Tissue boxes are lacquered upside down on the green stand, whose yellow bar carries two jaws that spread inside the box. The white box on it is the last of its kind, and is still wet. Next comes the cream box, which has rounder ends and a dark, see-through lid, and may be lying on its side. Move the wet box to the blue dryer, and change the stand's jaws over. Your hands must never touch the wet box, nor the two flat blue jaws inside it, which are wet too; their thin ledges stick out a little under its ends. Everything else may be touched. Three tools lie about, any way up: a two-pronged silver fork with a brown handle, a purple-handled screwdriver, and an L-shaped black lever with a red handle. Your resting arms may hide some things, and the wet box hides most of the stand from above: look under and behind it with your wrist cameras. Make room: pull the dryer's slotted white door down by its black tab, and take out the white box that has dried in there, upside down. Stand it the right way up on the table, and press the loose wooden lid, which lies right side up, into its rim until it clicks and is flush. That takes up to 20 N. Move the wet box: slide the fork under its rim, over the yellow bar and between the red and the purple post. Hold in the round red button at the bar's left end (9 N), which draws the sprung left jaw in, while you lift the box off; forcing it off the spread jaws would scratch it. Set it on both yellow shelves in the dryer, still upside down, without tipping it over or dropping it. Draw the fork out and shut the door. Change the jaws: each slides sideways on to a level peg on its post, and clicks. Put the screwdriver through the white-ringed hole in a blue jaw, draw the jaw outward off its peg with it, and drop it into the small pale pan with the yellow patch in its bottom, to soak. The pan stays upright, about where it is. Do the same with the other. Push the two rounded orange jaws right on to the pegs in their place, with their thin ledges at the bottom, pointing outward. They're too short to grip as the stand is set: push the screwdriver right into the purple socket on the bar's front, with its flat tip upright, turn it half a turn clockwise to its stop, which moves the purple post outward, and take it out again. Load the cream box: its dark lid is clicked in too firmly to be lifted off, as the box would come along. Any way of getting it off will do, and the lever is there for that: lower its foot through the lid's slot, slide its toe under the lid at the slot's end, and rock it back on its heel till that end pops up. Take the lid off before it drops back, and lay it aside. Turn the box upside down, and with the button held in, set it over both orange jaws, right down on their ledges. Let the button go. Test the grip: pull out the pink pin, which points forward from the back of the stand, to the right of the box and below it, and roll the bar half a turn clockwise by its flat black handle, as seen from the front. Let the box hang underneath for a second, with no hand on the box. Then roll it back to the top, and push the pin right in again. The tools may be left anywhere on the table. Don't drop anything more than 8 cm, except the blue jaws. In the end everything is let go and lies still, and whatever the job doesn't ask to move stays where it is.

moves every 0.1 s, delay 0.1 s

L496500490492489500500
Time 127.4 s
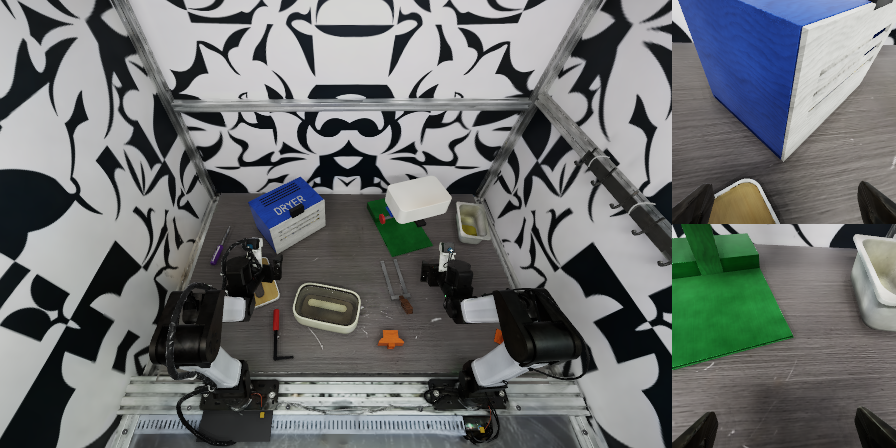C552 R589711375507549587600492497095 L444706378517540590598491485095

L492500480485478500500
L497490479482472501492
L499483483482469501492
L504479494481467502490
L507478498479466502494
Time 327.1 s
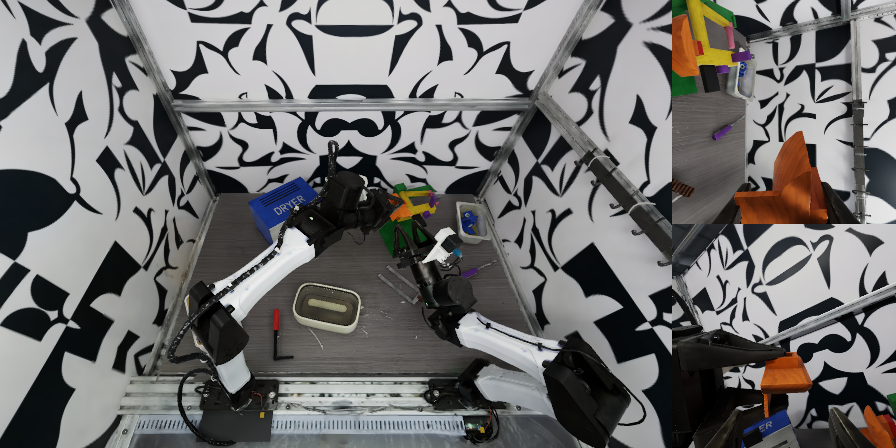C552 R545636359469461587582535545060 L540634369582534546538407501045

R491495522498498498500
R491497518499498498500
R493497516
R495498509
R497500505
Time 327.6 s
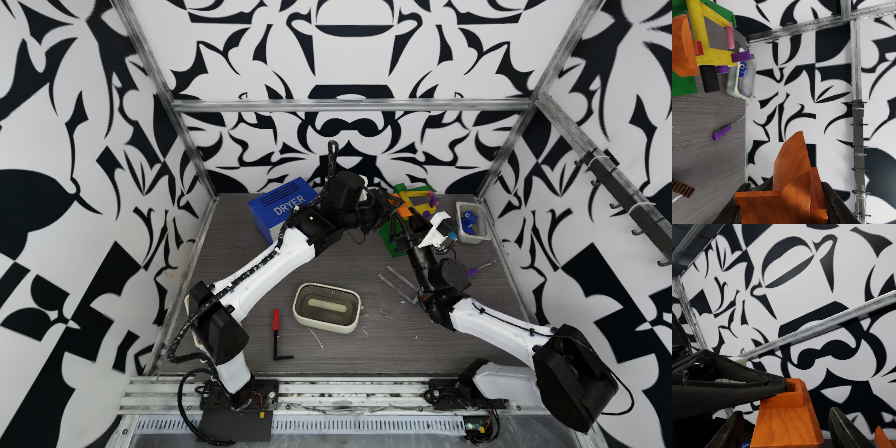C552 R543632366469461586582535545060 L540634369582534546538407501045

R497504502
R498505502
R498505503
R498505503
R498504502
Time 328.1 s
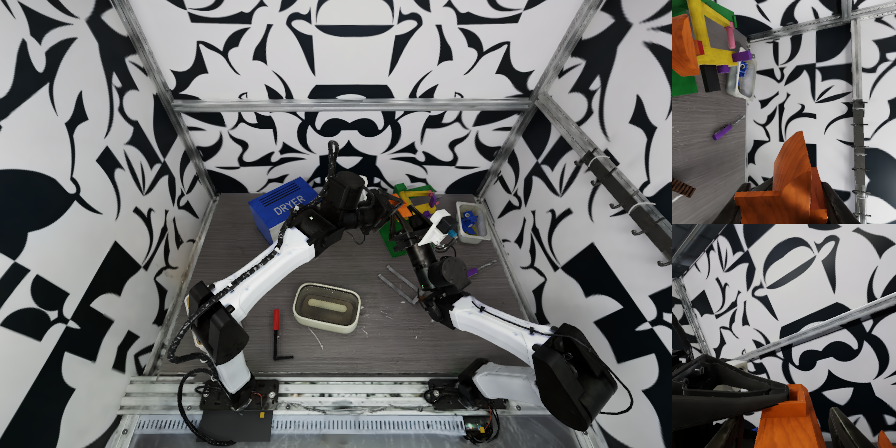C552 R543632366468461586582534546060 L540635369582534546538408502045

R499503501
hold
hold
R500499500500501500460
R500499500500501500460
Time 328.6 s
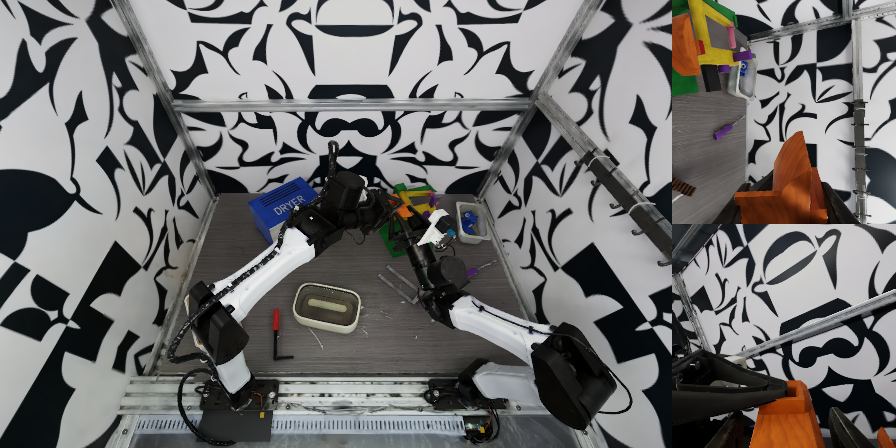C552 R542633367467462586582534546060 L540635369582535546538408502045

R500499500500501501460
R500499500500501501464
R500499500500501501464
R501499500500501500464
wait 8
L500501500500501500531
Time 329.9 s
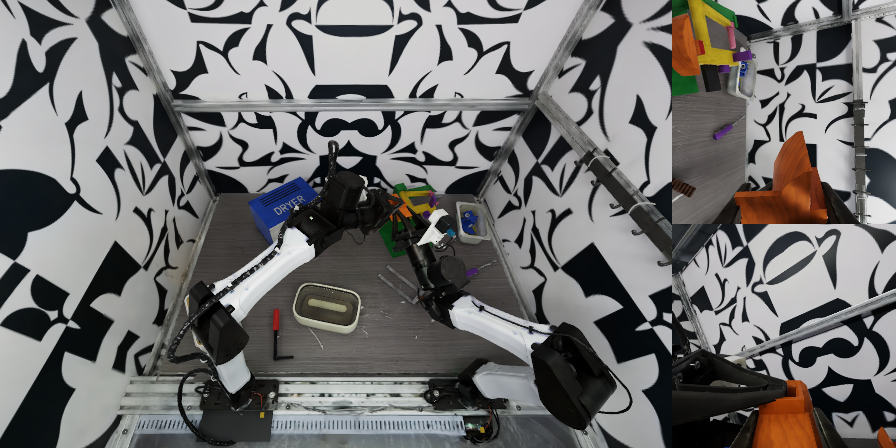C552 R542633367467462586582534546037 L540635369582535546538408502045

L500501500500501500531
L500501499500501500528
R498499498
R497498498
R497498498502498500490
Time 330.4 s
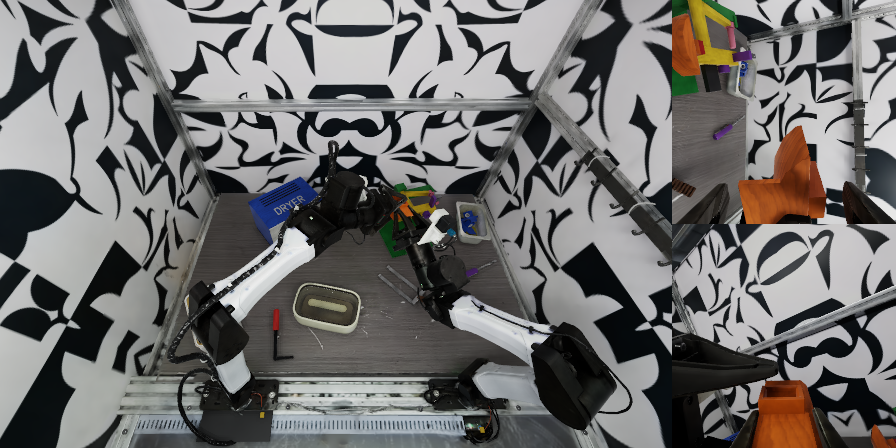C552 R543633367470463588583535543037 L540635369582535546538408502076

R497498498
R498498498 L485500490500501502500
R498499498 L469499481499502504500
R505499497502495490490 L456493474500501504500
R513500497502493481490 L448481471504500503500
R535494500505497473490 L457480475511499504500
R546491500508499469490 L469486481518499506500
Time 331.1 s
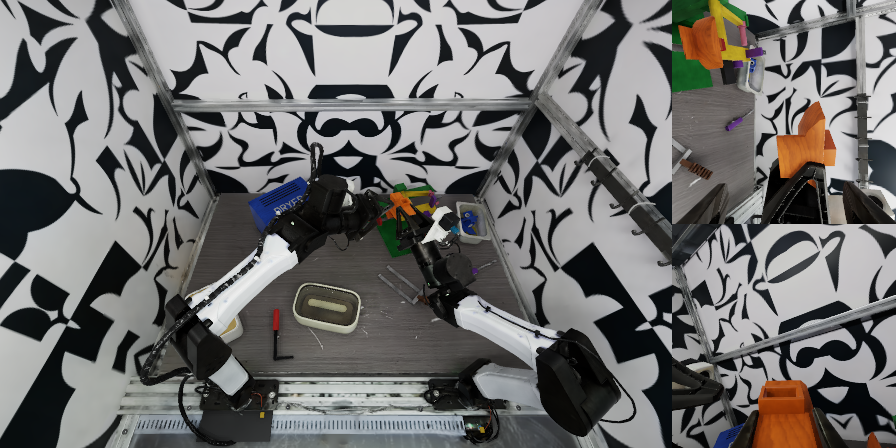C552 R547631367464463585584526547037 L529633363581536546541409500076

R551497509510502464490 L486503498523499513500
R552502517512503461490 L498513513528499518500
R549509524511504462490 L511509527536499522500
R545514527509505464490 L522505536542500525500
R536516524508504468490 L531512544543500528500
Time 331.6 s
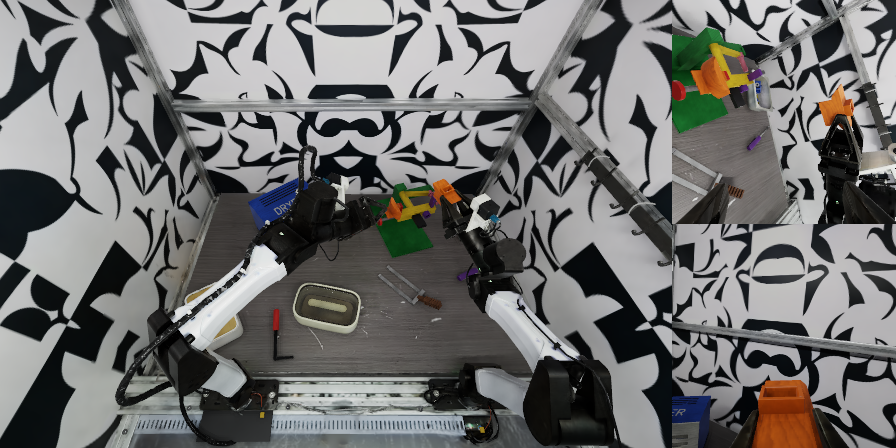C552 R574627374459467585591483537037 L526633363577534554554420473076

R533513521509504471490 L535512549543500530500
R528511518509503474490 L537510550542500530500
R525511517509503476490 L538509549540500530500
R527516519509503474490 L536508544535500527500
R531521523511503471490 L534508540530499524500
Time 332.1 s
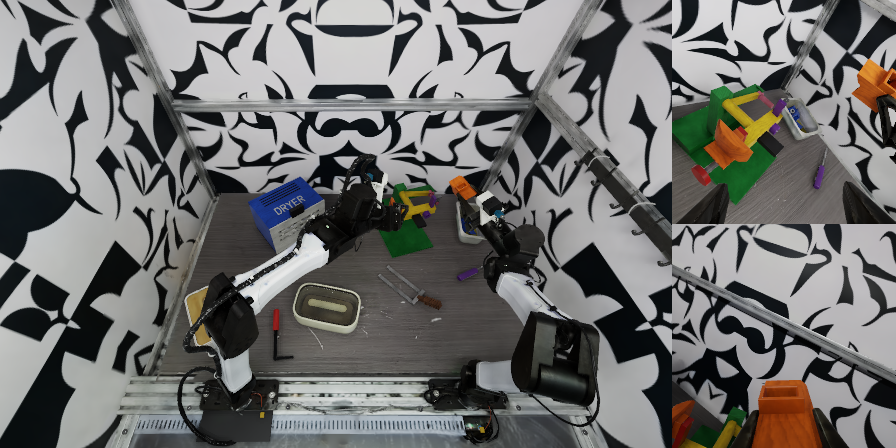C552 R588634384454475585582451529037 L543645381567533566574464443076

R538533531512505466490 L528507534524499520500
R542543537512505463490 L525507530519499517500
R540552541512506462490 L520504524515499513500
R538556542513506463490 L517502520512499510500
R524556540511505468490 L510503511506499506500
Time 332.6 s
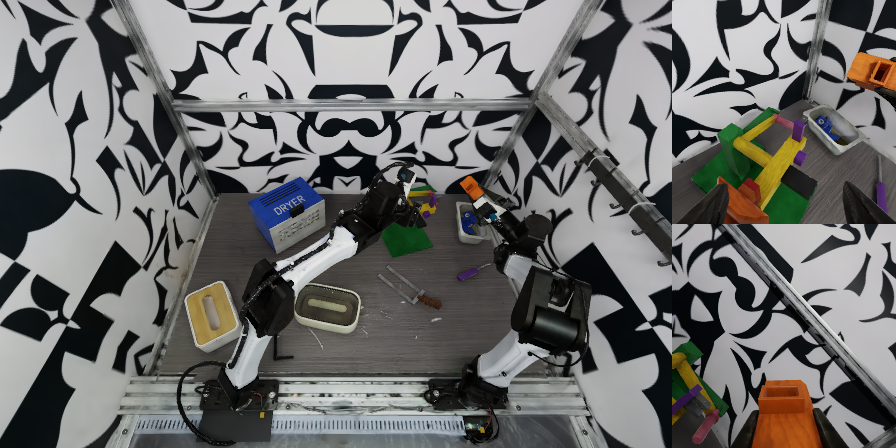C552 R604649399451484585556419517037 L555651393562530573577496436076

R514555539510506473490 L504505505502500502500
R501549533507505481490 L500505501
R493543530505505487490 L500504500
R483539523501504493490 L500504500
R480536517499504498490 L499504500
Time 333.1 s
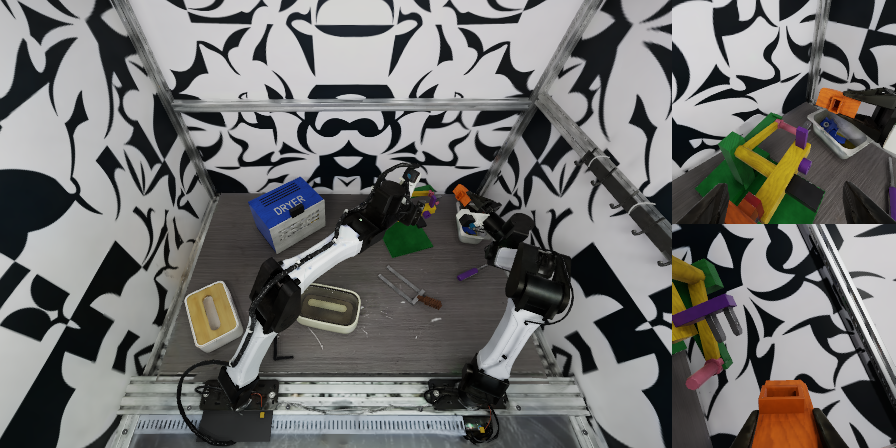C552 R606670412449490586532406508037 L557651395562529573577500436076

R483523510498503500490 L499504501
R487513506499503502490 L499504501
R495508503498503502490 L499504501
R501509502498504502490 L500504500
R504511501497504503490 L500503500
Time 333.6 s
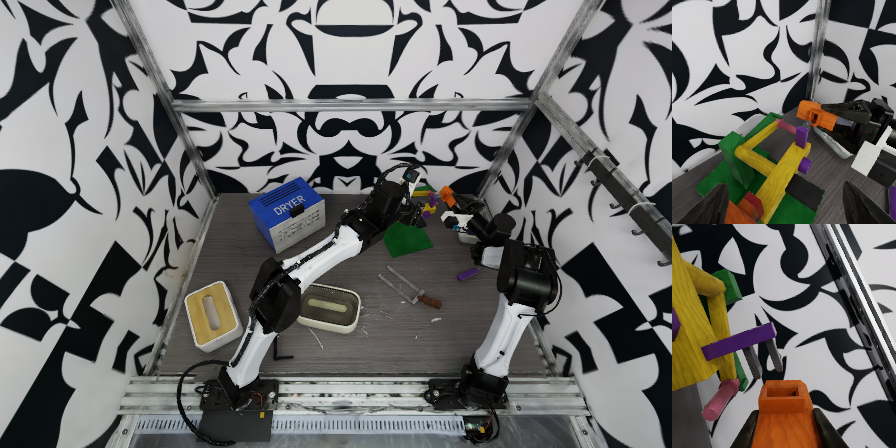C552 R598674415448490585530405507037 L557652395561529573577500436076

R505511501496504503490
R504513501496503503490
R504514501495503503490
R503512501496503503490
R502510501496502502490
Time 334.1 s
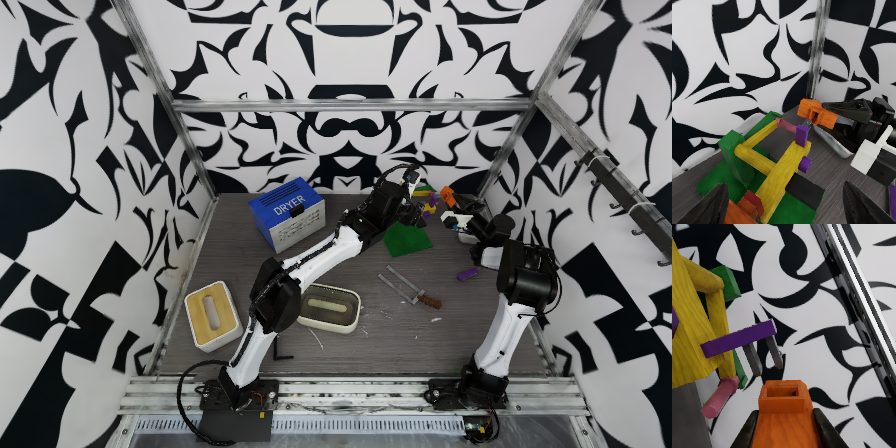C552 R599674415450490586530405506037 L557652395561529573577500436076

R501506501497501502490
R500503500
R499502500
R499502500
hold
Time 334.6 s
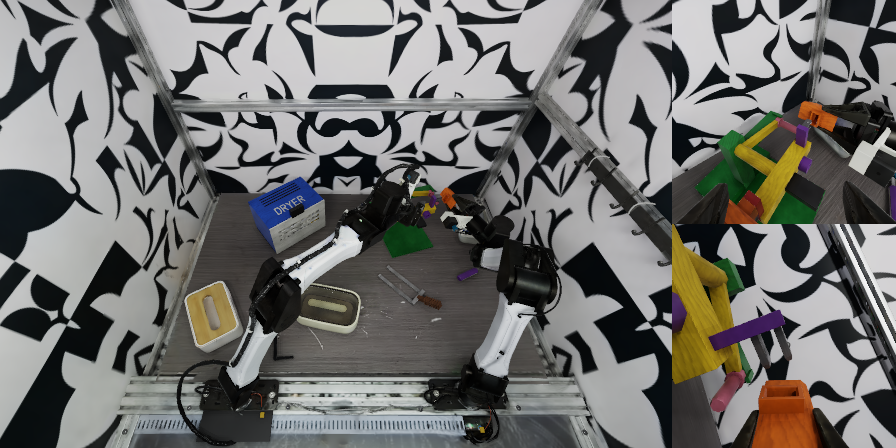C552 R599676416451491587532406508037 L557652395561529573577500436076

hold
hold
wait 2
R494499499
R488498498
R486498498
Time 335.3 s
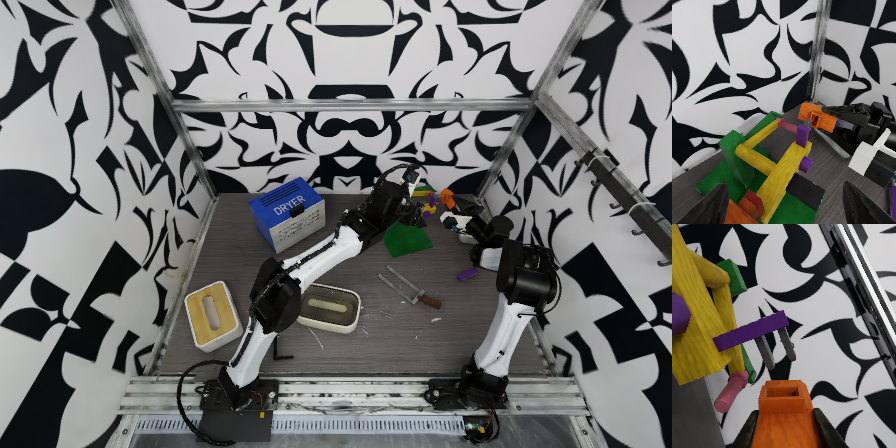C552 R598677416451492587533406509037 L557652395561529573577500436076

R488494497
R494488498503501499490
R498484498504501499490
R500478498504501499490
R500476498504501499490
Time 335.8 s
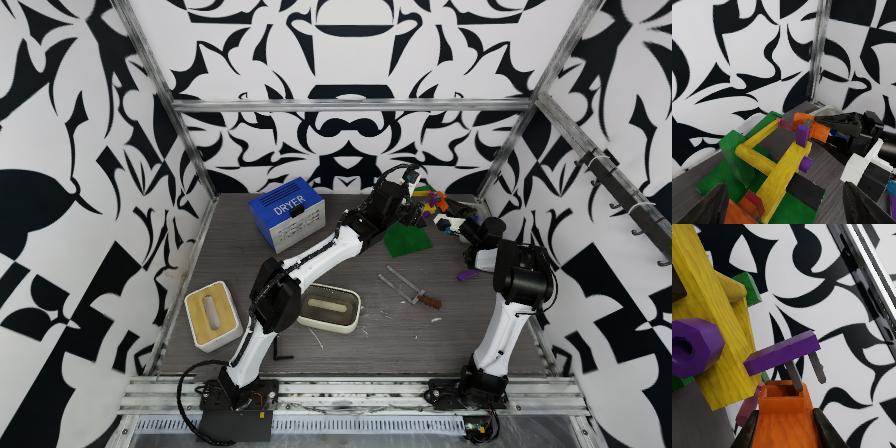C552 R594680415450494586534407513037 L557652395561529573577500436076

R500476498504501499490
R500475497505500498490
R500477497505500498490
R500478498505500498490
R500478498505500498490
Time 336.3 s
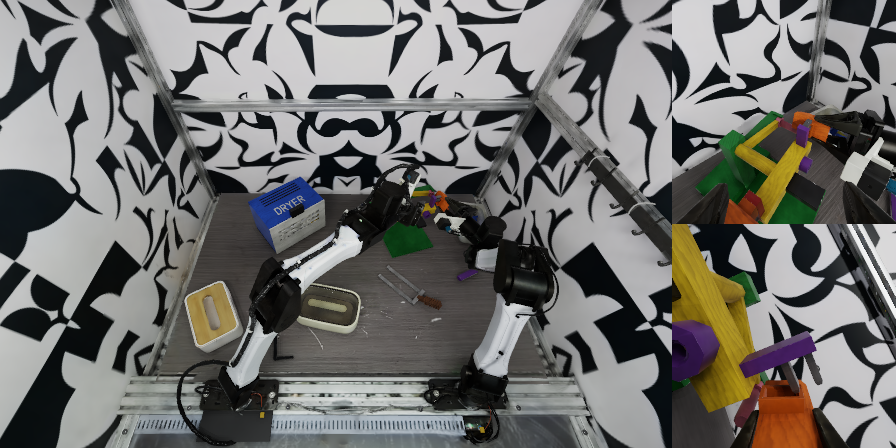C552 R594679415450494587534407513037 L557652395561529573577500436076

R500477497505500498490
R500479498505500498490
R500485499504500499490
R499491499504500499490
R499494500503500499490
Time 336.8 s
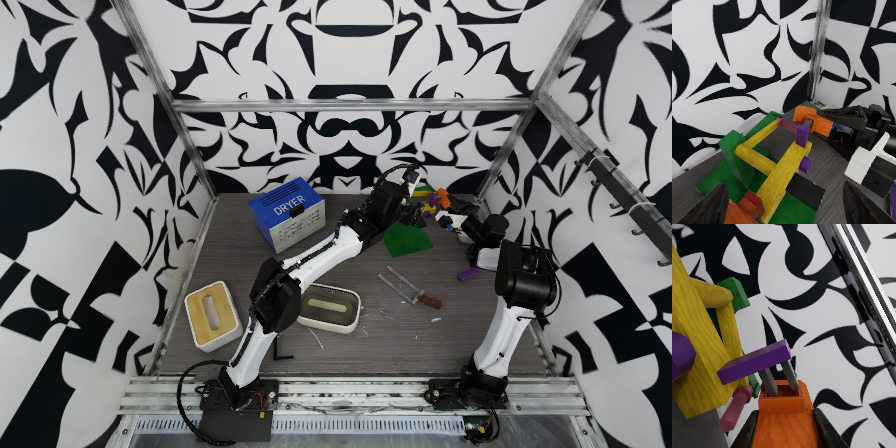C552 R594675415451493587534406511037 L557652395561529573577500436076

R499494500503500499490
R499494500503500499490
R499494500503500499490
R500494500503500499490
R499495500
R500497500
R500497500
R500497500
R500497500
R500497500
R500497500
R500497500
R500497500
R500497500
R500497500
R498497500503500492490
R497497499505500485490
